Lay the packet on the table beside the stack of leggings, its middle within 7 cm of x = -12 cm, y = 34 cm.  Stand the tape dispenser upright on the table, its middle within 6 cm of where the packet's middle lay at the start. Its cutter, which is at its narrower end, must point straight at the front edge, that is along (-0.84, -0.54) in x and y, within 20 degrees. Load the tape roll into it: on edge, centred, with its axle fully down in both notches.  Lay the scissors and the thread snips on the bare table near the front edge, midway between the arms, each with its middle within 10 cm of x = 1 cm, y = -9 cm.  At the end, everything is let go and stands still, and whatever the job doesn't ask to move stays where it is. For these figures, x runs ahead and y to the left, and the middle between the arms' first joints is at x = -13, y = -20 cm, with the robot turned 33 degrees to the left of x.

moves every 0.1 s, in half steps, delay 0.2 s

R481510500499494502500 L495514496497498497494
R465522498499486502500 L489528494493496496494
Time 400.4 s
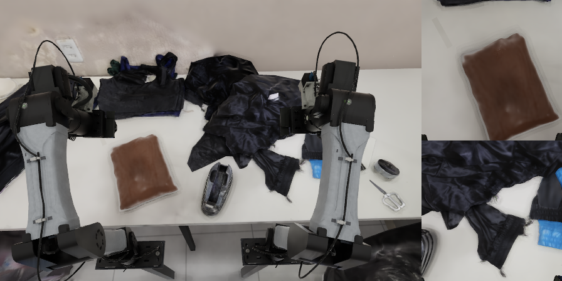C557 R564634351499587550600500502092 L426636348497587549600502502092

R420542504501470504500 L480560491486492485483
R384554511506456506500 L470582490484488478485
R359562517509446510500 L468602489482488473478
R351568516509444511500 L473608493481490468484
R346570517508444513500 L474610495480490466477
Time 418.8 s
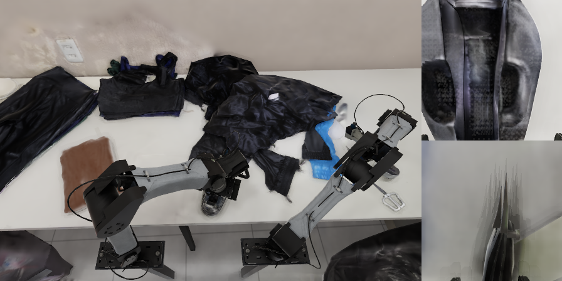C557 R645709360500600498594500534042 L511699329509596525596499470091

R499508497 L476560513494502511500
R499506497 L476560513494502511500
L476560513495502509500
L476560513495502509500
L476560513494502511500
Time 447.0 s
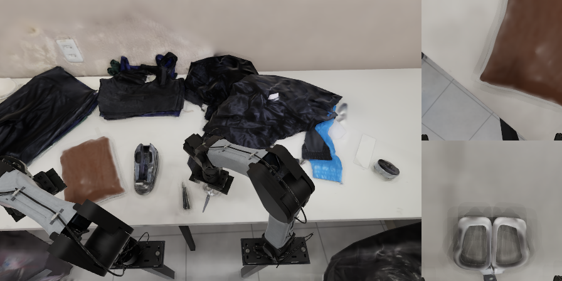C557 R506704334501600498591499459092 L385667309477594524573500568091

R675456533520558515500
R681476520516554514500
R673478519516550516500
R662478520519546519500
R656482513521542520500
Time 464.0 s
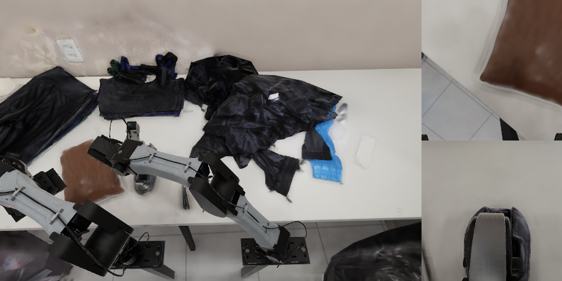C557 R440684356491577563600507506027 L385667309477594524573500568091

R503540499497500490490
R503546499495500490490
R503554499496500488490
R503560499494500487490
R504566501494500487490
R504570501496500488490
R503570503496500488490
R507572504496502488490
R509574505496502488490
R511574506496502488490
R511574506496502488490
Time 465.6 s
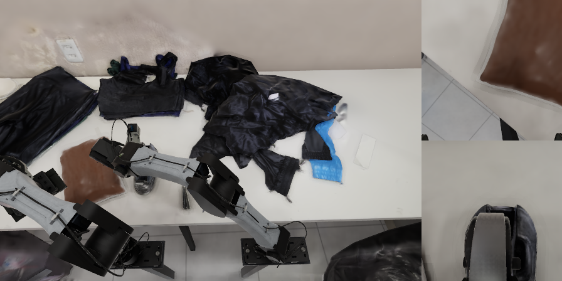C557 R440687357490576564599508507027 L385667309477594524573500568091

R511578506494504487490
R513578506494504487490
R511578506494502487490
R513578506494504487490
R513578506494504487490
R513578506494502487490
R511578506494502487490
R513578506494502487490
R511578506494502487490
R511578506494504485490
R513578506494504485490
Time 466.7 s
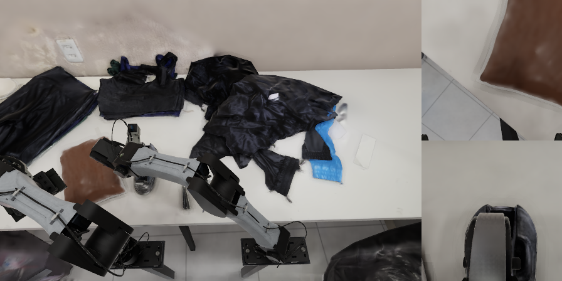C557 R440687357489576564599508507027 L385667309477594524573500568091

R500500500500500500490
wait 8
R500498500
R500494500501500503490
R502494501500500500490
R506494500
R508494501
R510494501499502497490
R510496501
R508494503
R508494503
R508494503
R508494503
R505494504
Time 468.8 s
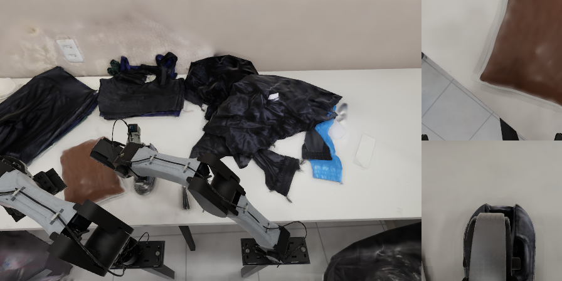C557 R440687356490576564599508507027 L385667309477594524573500568091

R499492504
R497492501
R496492501
R496492501
R496492501
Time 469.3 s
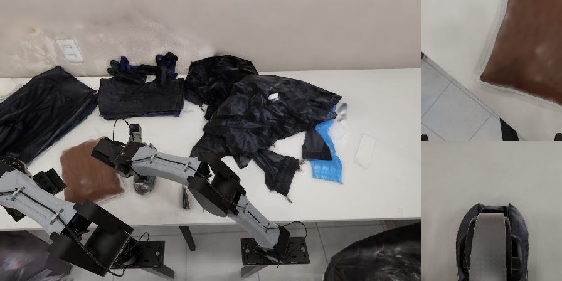C557 R442688357491577563600506506027 L385667309477594524573500568091

R496496499
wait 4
R500502500
R502506501501500498490
R502510501
R502516501499500496490
R502520501
R502524501498500495490
R502528501498500493490
R502532501498500493490
R502536501496500492490
R502538501496500492490
R502540501496500492490
R503542499497500490490
R503540499497500490490
R502540501497500490490
R502540501496500492490
R502542501497500490490
R503542499497500490490
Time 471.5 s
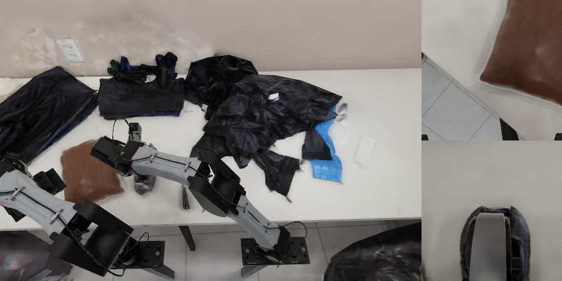C557 R441687357491577564600508506027 L385667309477594524573500568091

R503532499498500493490
R502514501
hold
hold
hold
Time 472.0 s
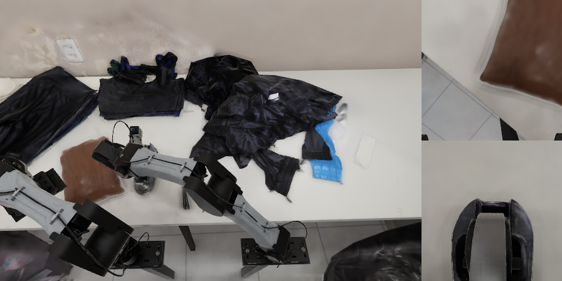C557 R441692357493578562600504505027 L385667309477594524573500568091

hold
R502502501
R502508501
R502514501
R502520501
R504526499498500495490
R503528499
R503530499
R502526501
R500520500
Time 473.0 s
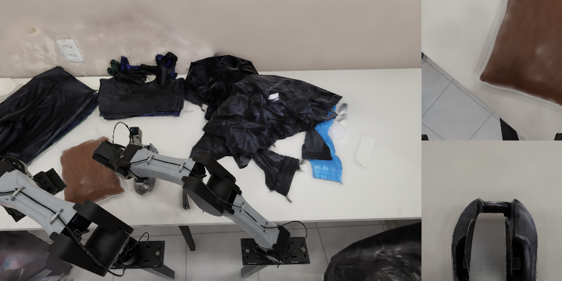C557 R441694357494578563600504505027 L385667309477594524573500568091

R502520501
R503520499
R504518499
R505518498
R505518498
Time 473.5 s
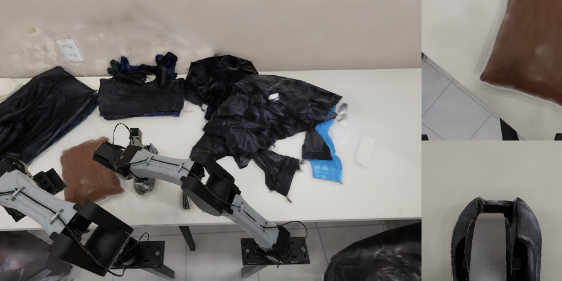C557 R440695358493578563600504505027 L385667309477594524573500568091

R505518498
R505516498
R503512499
R503508499
R503508499
R503508499
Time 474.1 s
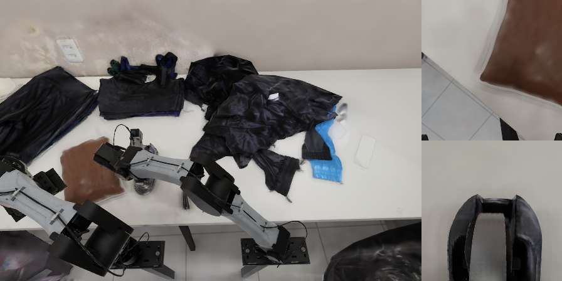C557 R441696357494578563600503505027 L385667309477594524573500568091

R503508499
R503508499
R503508499
R503508499
R503508499
R503508499
R503508499
R503508499496498499540
R503508499496498499540
R500502500498498499527
R496492501499498502505
R497492501
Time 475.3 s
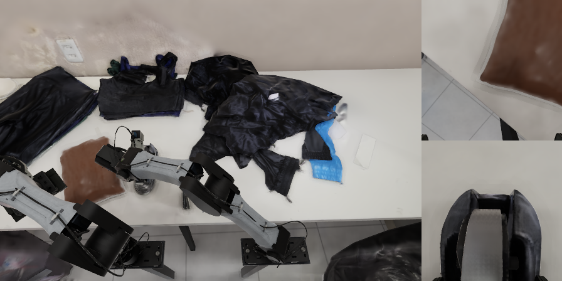C557 R441698357495578562600502505066 L385667309477594524573500568091

R499492502
R499492502
R499492502
R496482499
R495470496501500503500
R491444489502500505500
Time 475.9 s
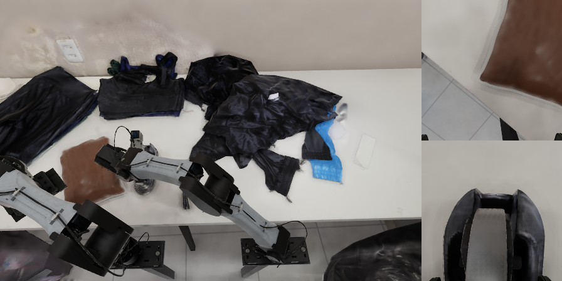C557 R441698357495579562600502506069 L385667309477594524573500568091

R483416482505500510500
R491390470507500511500
R499372460508500513500
R525352441517500529500
R547336431526500547500
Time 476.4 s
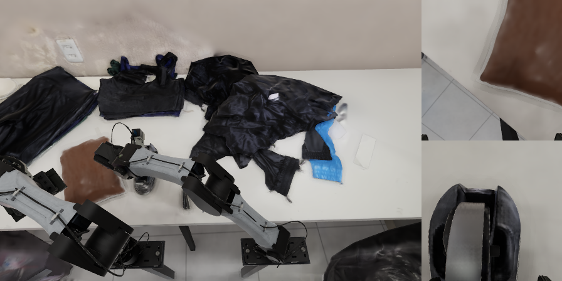C557 R445694355501581558600495506070 L385667309477594524573500568091

R564344435531502551500
R563368446532504549500
R546410465526506536500
R532442473519506524500
R516462484514506515500
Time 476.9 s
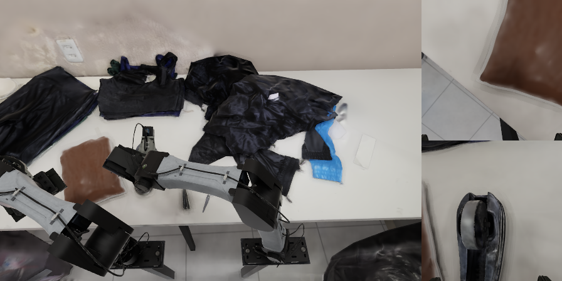C557 R455670343479570568598520508070 L385667309477594524573500568091

R508468488511504510500
R503468491509504510500
R501466492509502511500
R501466492509502511500
R501466492507502511500
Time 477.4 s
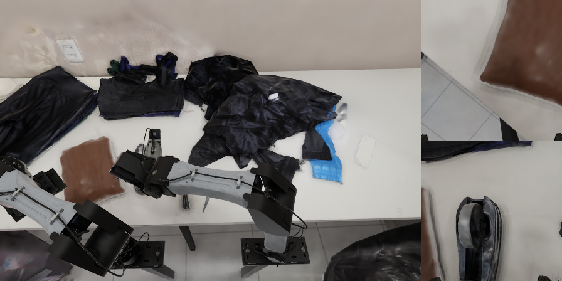C557 R458668342478567571597524508070 L385667309477594524573500568091

R500470494506502508500
R501482498504502506500
R498492499
hold
hold
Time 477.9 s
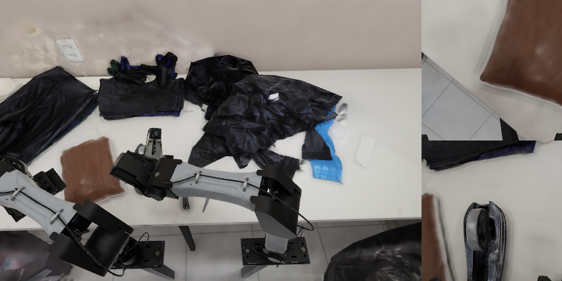C557 R458664341476563573596528508070 L385667309477594524573500568091

hold
hold
hold
hold
hold
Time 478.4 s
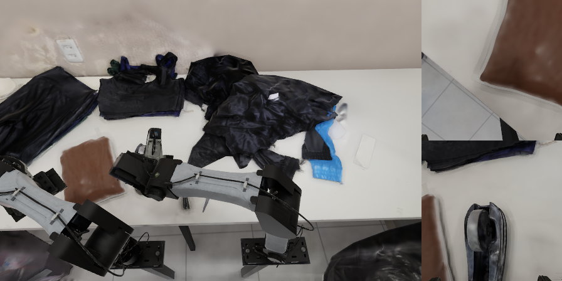C557 R458664341476563574596528508070 L385667309477594524573500568091

hold
hold
hold
hold
hold
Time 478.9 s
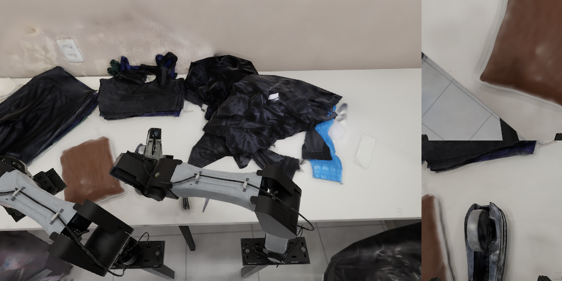C557 R458664341476563574596528508070 L385667309477594524573500568091

hold
hold
hold
hold
hold
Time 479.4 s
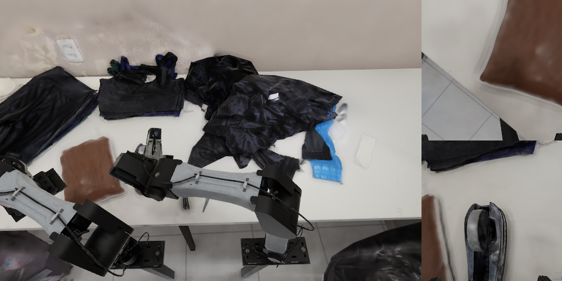C557 R458664341476563574596528508070 L385667309477594524573500568091

done
